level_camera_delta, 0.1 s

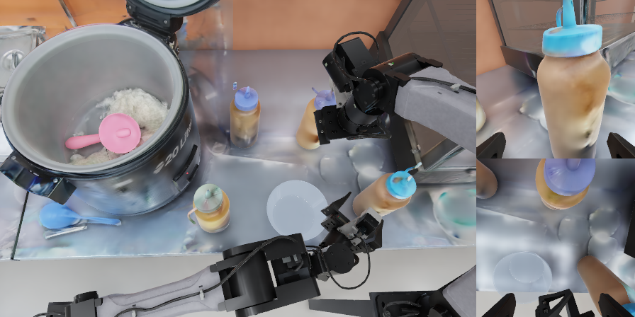R 229 609 326, 6 98 21, 99 -9 12, 75. L 311 751 194, 68 8 73, 73 9 -68, 92. Camera 885, 2 92 40, 100 -2 0

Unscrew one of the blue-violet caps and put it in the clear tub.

R465497523509506498501 L476470504497491488499
